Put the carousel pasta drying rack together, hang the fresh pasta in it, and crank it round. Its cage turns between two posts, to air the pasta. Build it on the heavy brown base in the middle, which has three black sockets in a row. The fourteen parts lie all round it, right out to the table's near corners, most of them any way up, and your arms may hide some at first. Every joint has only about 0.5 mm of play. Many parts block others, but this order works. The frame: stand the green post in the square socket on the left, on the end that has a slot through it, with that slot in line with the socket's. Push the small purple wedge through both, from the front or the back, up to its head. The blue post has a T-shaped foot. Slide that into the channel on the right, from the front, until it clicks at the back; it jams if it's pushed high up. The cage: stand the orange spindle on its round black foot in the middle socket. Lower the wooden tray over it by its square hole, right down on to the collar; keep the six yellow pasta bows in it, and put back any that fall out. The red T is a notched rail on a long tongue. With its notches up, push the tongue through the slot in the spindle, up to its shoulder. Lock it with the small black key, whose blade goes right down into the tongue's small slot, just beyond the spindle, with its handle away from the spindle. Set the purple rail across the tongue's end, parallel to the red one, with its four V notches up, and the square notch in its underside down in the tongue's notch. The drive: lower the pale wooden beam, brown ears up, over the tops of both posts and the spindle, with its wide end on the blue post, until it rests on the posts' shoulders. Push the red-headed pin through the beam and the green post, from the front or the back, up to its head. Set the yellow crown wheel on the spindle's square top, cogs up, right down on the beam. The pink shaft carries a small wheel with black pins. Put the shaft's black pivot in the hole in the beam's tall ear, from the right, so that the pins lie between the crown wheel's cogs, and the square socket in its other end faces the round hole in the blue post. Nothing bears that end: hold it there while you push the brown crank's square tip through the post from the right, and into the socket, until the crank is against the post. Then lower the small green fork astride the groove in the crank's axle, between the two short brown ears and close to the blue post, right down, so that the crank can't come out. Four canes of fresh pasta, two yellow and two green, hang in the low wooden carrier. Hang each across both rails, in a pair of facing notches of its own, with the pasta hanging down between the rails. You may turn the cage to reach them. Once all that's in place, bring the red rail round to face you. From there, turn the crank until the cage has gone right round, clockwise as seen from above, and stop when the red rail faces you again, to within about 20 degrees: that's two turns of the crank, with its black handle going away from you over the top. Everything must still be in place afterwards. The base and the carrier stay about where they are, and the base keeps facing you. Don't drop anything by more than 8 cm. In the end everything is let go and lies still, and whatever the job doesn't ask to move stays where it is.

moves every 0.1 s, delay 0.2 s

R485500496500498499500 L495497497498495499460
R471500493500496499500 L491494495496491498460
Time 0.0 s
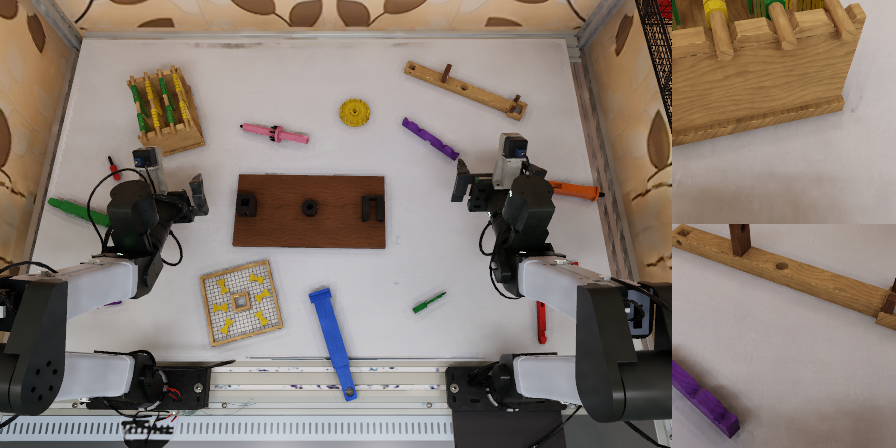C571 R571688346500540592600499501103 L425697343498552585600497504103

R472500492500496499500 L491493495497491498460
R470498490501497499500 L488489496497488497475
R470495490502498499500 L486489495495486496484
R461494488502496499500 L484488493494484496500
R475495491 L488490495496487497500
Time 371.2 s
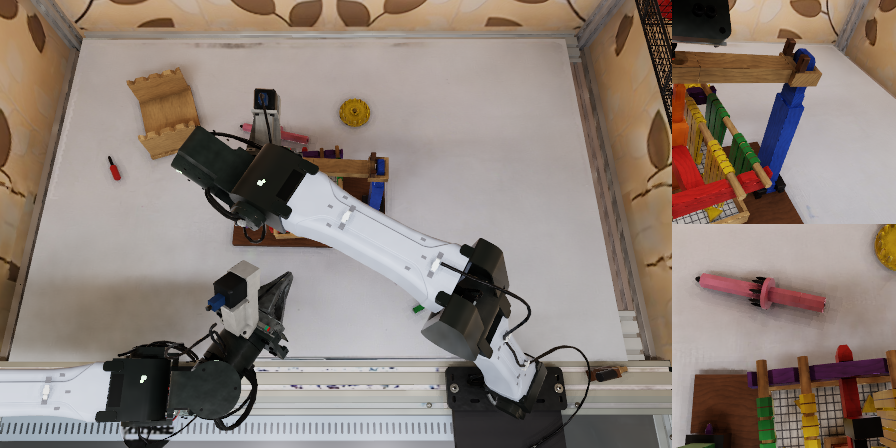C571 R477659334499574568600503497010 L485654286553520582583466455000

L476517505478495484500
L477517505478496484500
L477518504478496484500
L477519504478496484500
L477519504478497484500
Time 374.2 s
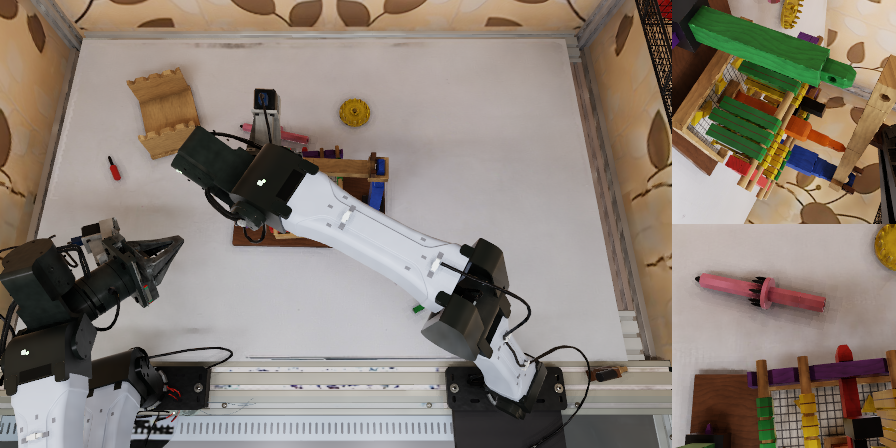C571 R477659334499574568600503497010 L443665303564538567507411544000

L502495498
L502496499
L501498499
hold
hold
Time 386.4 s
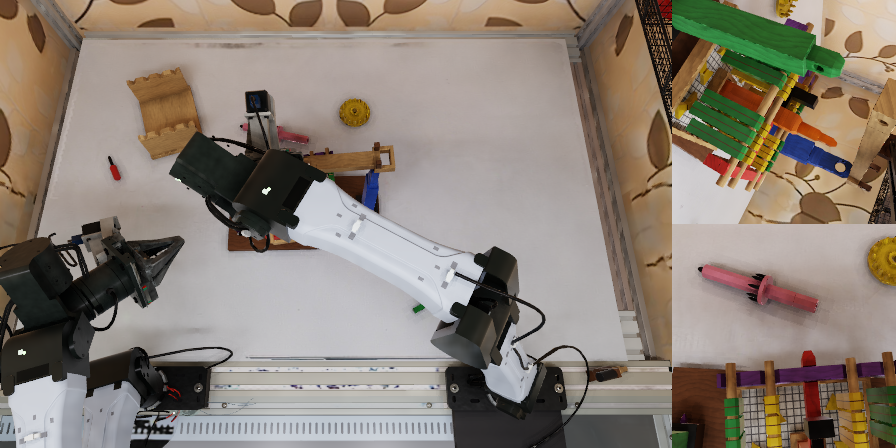C571 R478654330498573569600496506010 L443664302566537566508410543000

R492510495495499504491
R492510495495499504491
R493510495495500504491
R493510496495500504491
R497503498498500502491
R501495500500500500491
R501490499
R501485499
R503474494
R506464489
R510459477503498499491
R515458466504496497491
R518463465504495495491
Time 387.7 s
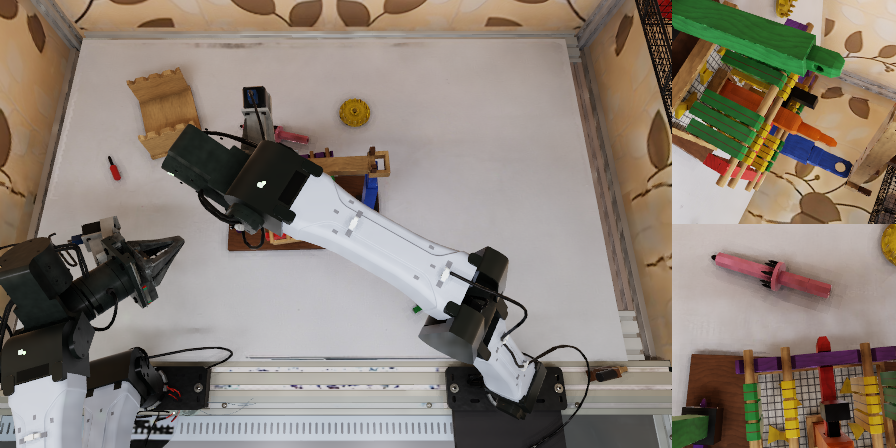C571 R475651327495576564600502505010 L443664302566537566508410543000

R521468464505495497491
R524475465507496498491
R524481468508497499491
R515488474509496502491
R510495481510497504491
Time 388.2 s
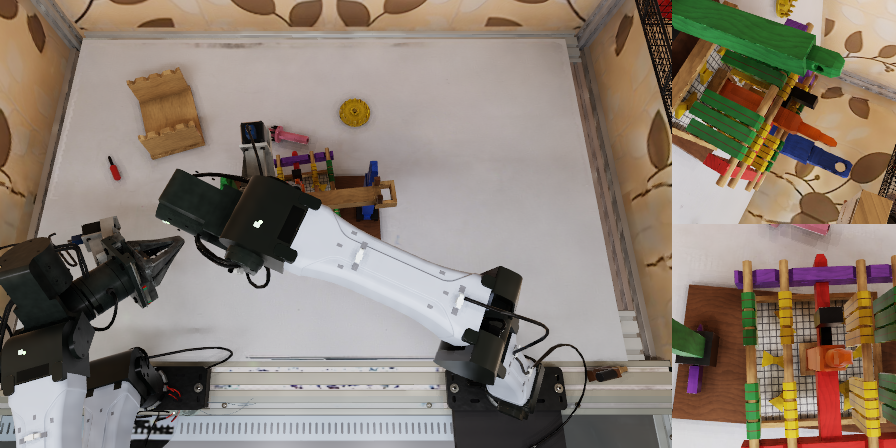C571 R479654310497581558599496510010 L443664302566537566508410543000

R509501485510497505491
R506503488511497505491
R502503490511497506491
R500503492511497507491
R500491499511497506491
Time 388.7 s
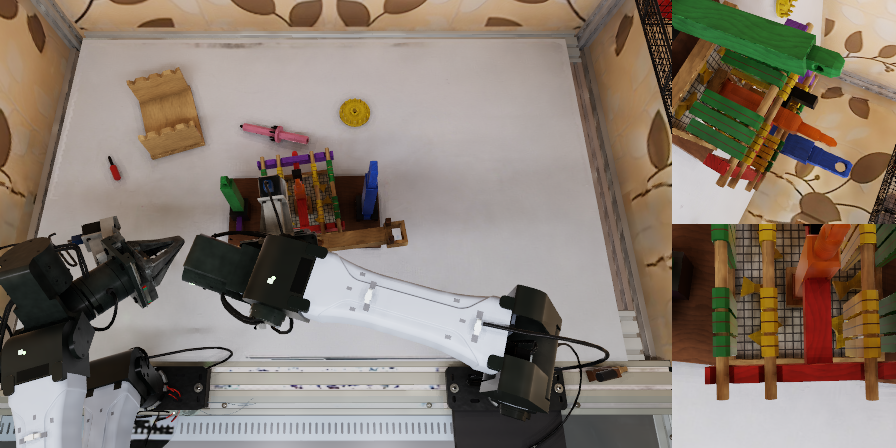C571 R483668300497583556599495512010 L443664302566537566508410543000

R500492500511497506491
R499494500512497506491
R502504496511496505491
R501508495511496504491
R499508497511496505491
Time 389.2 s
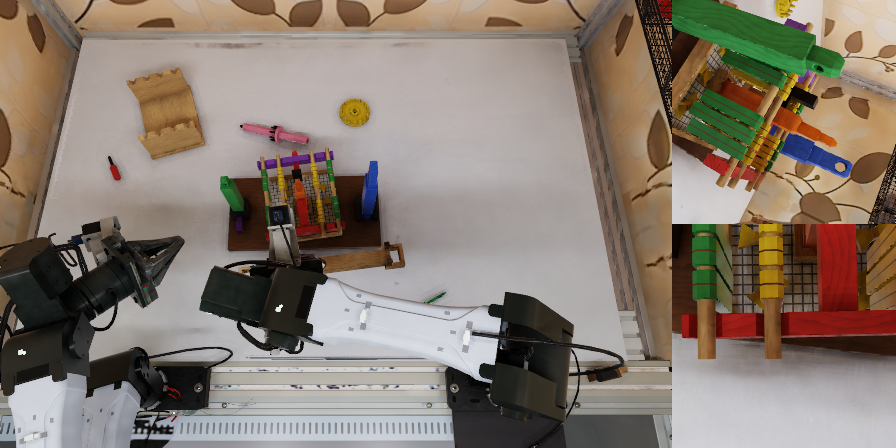C571 R484681295495583556599497513010 L443664302566537566508410543000

R496500500511497506491
R494498502511497505491
R494498503511497505491
R495493505511496503491
R498497505511496501491
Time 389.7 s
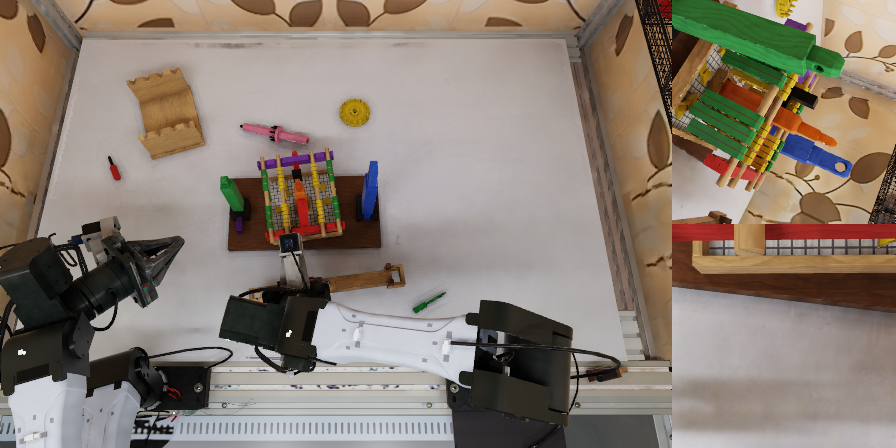C571 R485693290492583556599501513010 L443664302566537566508410543000

R497497506511496501491
R498497506510497500491
R498498506510497499491
R497495507510497499491
R498494508510497499491
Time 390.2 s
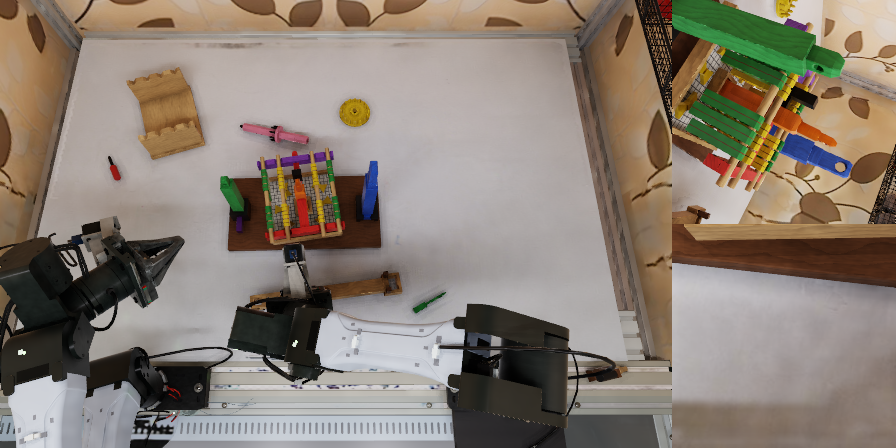C571 R485700288490582556599503514010 L443664302566537566508410543000

R499493508510497498491
R500491508510497498491
R500491508510496498491
R500491508510496498491
R500492509510496498491
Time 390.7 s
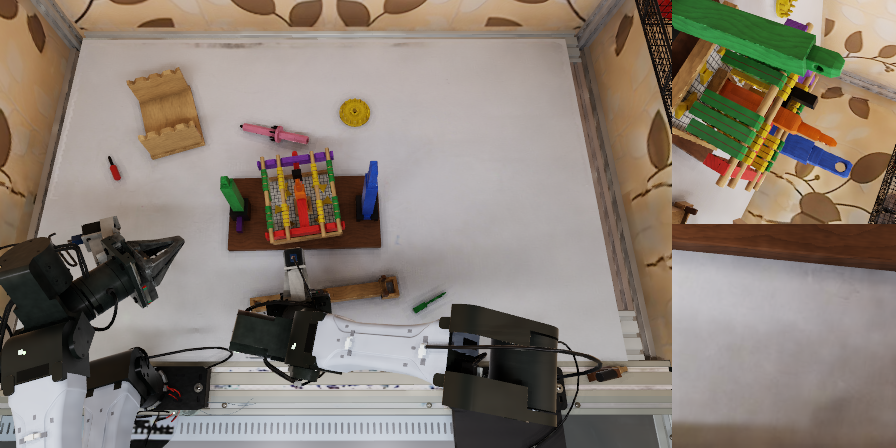C571 R484703288489582556599504513010 L443664302566537566508410543000

R499491509510497498491
R499491509509497498491
R498490509509497498491
R498489509508497499491
R498489509508497499491
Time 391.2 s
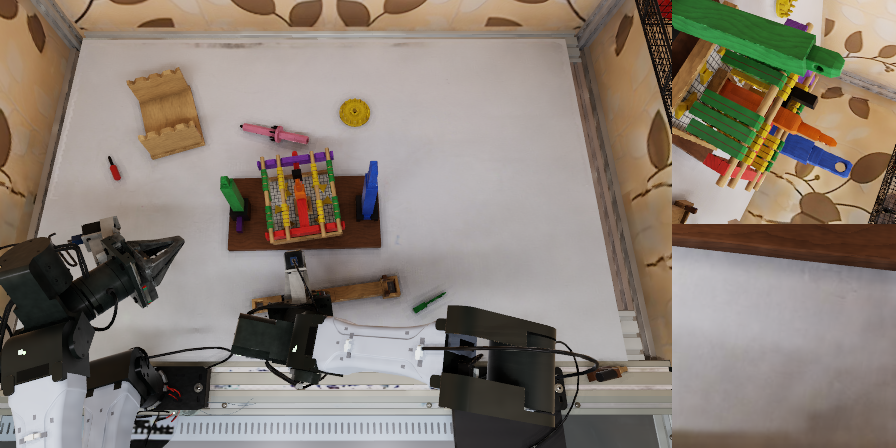C571 R485704288490581558599502514010 L443664302566537566508410543000

R498488508508497499491
R498488508508497499491
R499489507507498499491
R501490506506499498491
R503492504504499498491
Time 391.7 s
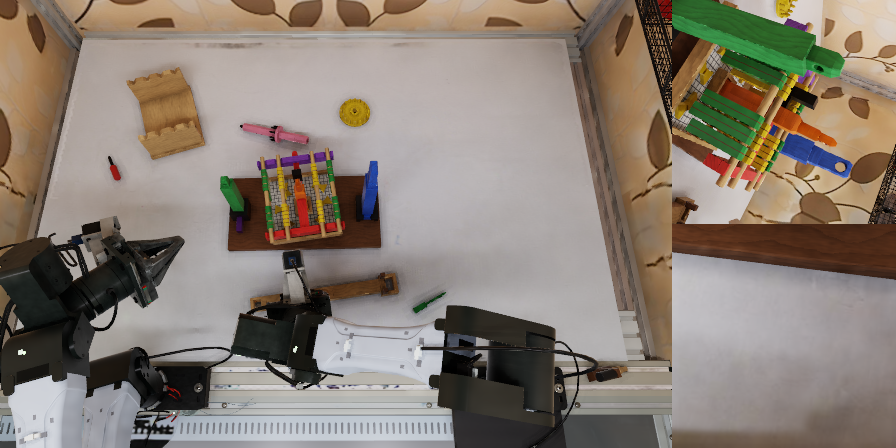C571 R483703289488579560599503516010 L443664302566537566508410543000

R503493502503500499491
R502495501
R502496500
R501496499
R501497499
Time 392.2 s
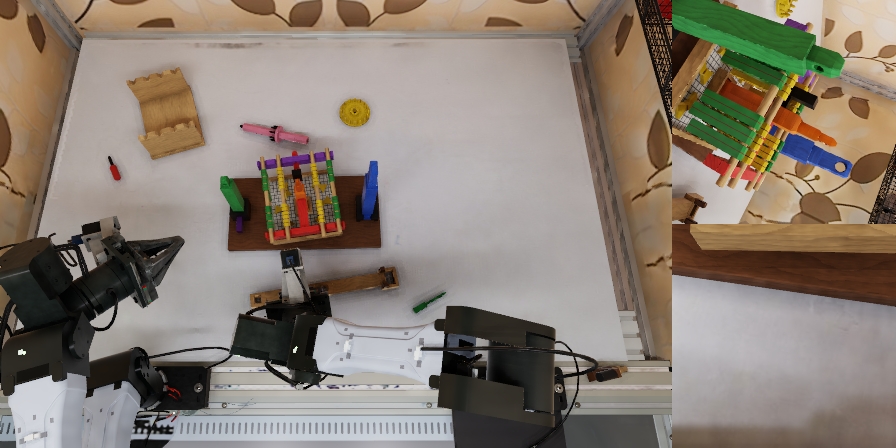C571 R484702290489577563599500517010 L443664302566537566508410543000

R500497499
R500498499
hold
hold
hold
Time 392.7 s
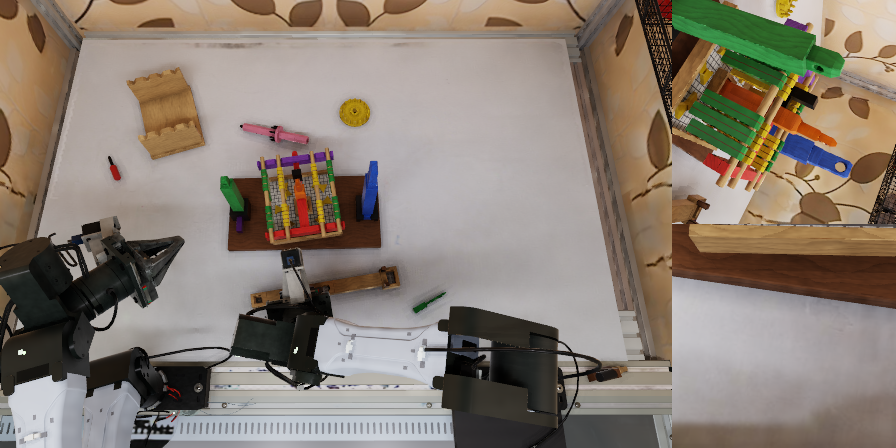C571 R484701290489577563599500517010 L443664302566537566508410543000

hold
R500503501
R500505502
R500508502
R498509502499500500491
R498508502
R498509502
R498511502
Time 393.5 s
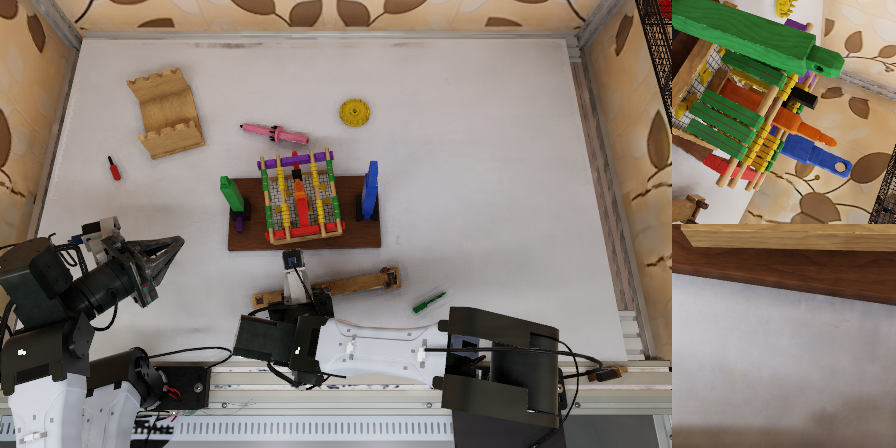C571 R485702290489577563599500517010 L443664302566537566508410543000

R498511502
R499511502
R499511502
R500511502
R500511502
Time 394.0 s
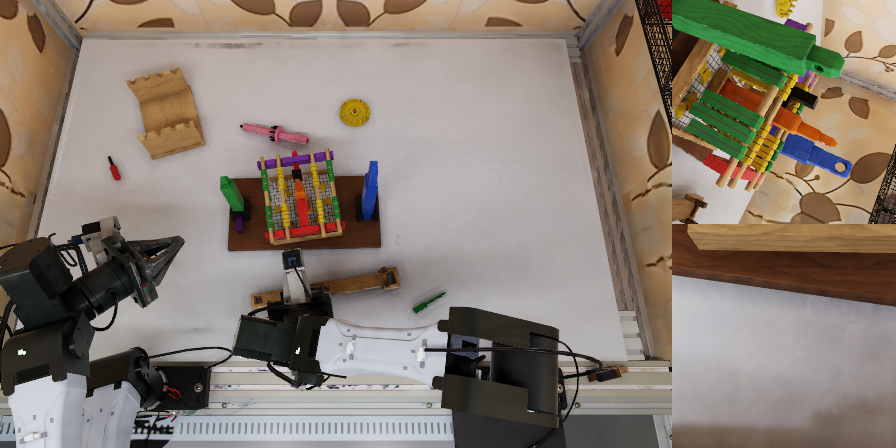C571 R484702290488577563599501517010 L443664302566537566508410543000

R500511501
R500511500
R500508500
R500504500
hold
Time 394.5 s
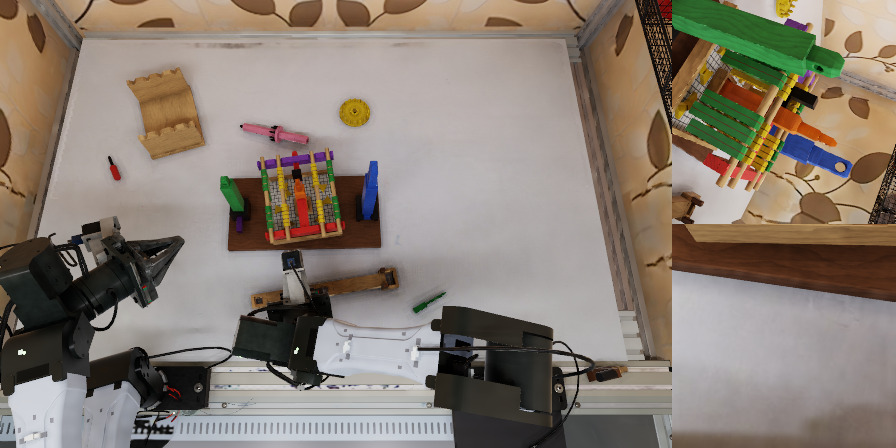C571 R484704290489577563599500517010 L443664302566537566508410543000

hold
hold
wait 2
R500500500500500500533
R500500500500500500533
R500500500500500500524
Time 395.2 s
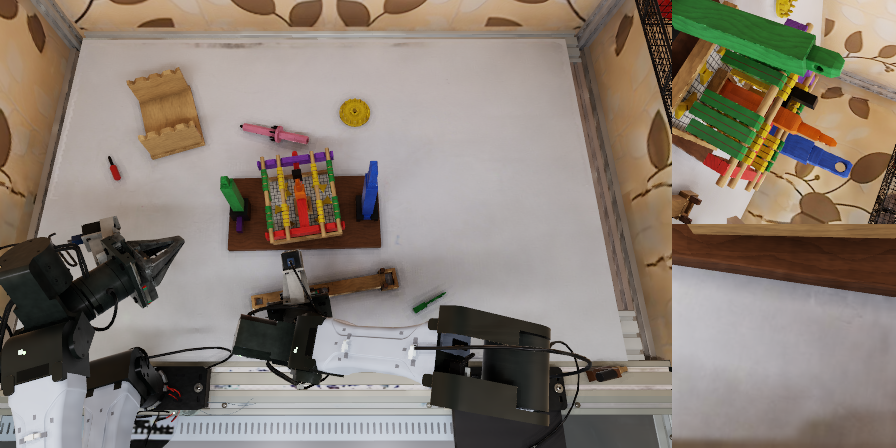C571 R484705290489577562599500517017 L443664302566537566508410543000

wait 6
R501493493
R501485485
R504475479499499500500
R503464474
R504459481500494503500
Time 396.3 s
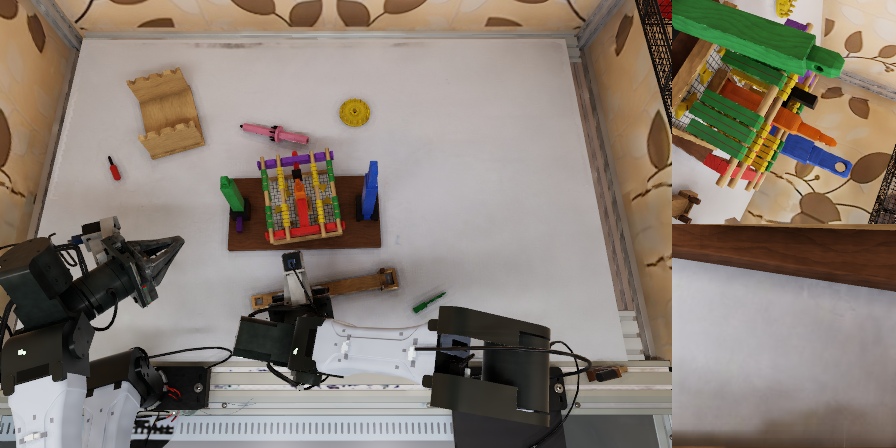C571 R486705288491578561598497518041 L443664302566537566508410543000

R505460489500491503500
R509470497500484501500
R512481500499478498500
R511488501499474497500
R505486503499472498500
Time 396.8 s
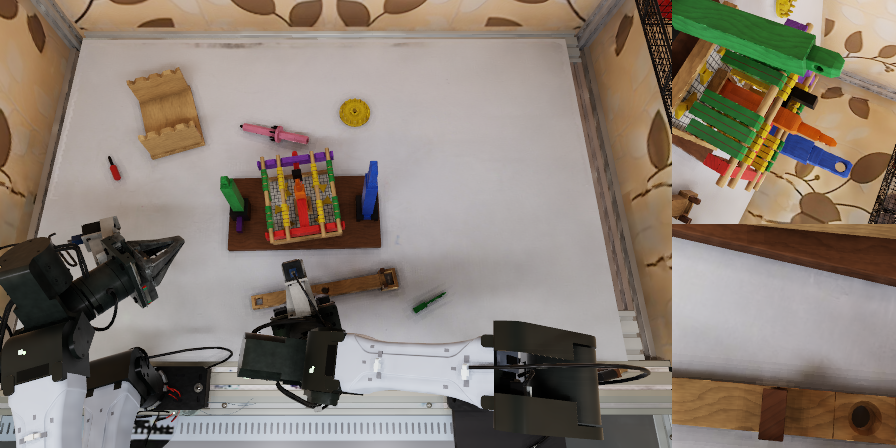C571 R489694283482578559595499530041 L443664302566537566508410543000

R500485502499470500500
R498484501499469501500
R499486501499468501500
R498487500499467501500
R498488499499467501500
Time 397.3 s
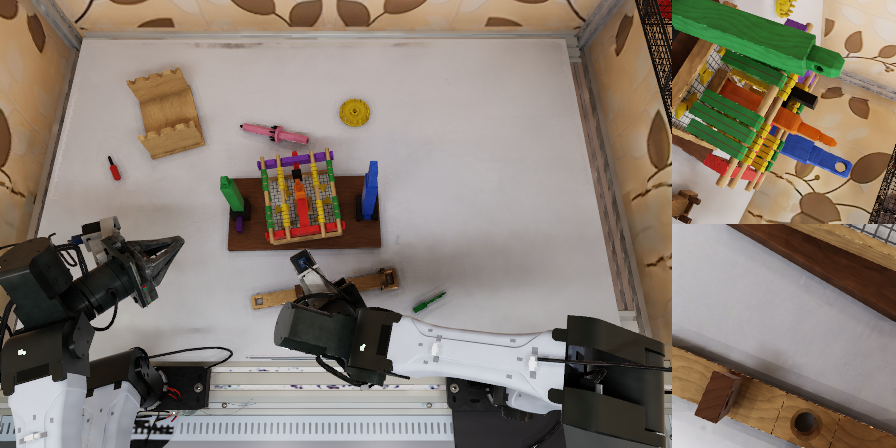C571 R494692287470581550582495557041 L443664302566537566508410543000

R498488498499467501500
R498488497499466501500
R498489496498466502500
R499490496498466502500
R501492494499465501500
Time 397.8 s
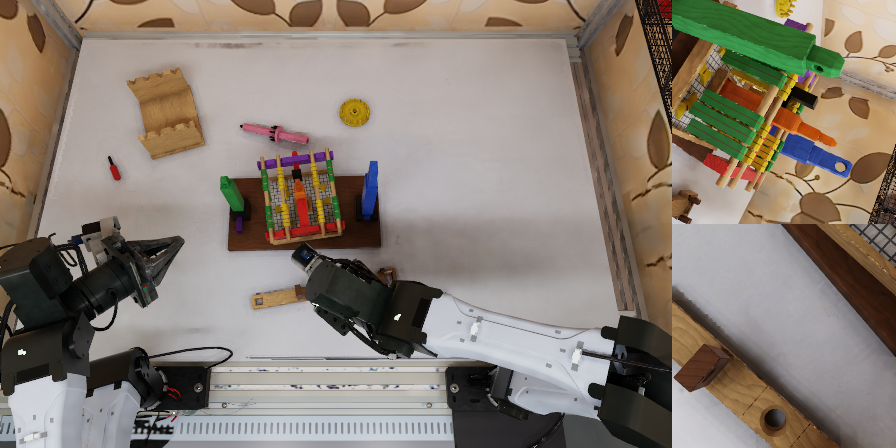C571 R498690290459584534558495581041 L443664302566537566508410543000

R503493493499465501500
R503493493499465501500
R503492494498465502500
R500491494498467502500
R496491493499473503500
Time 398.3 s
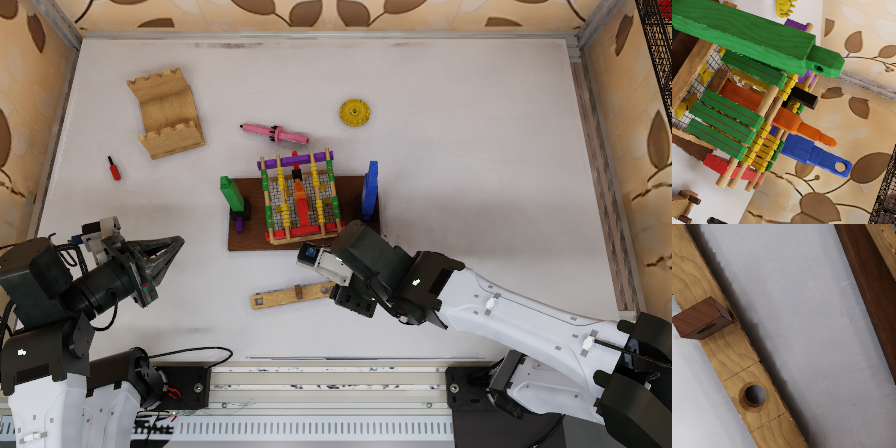C571 R502691292453587516527496596041 L443664302566537566508410543000

R496493491498475503500
R498495492498477502500
R499495496498478502500
R499494496498479502500
R500494495498479502500
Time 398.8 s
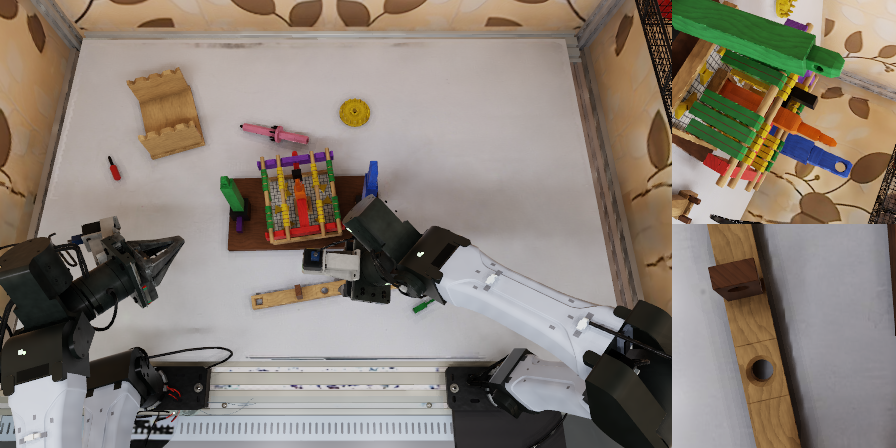C571 R504692293452588503501498600041 L443664302566537566508410543000

R498493493498484503500
R496493492497489504500
R495493492497493504500
R494492494497495504500
R494492495497497504500
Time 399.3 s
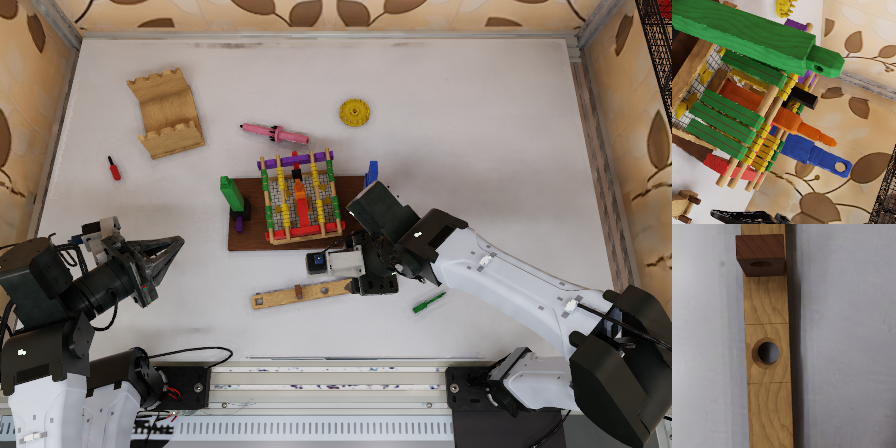C571 R506692292454588495486498599041 L443664302566537566508410543000

R493492496498497504500
R494493496498498503500
R496495497
R498498498
hold
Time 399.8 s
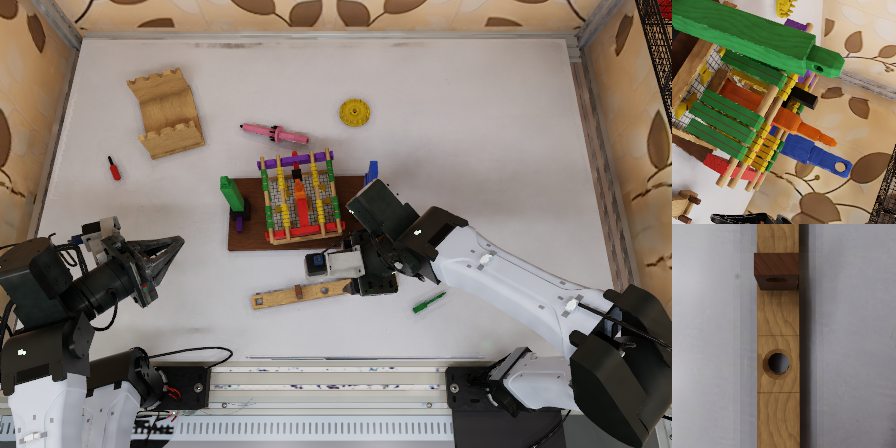C571 R504690292451587492484500599041 L443664302566537566508410543000

hold
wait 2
R503512501
R506524502
R505535500
R503539499
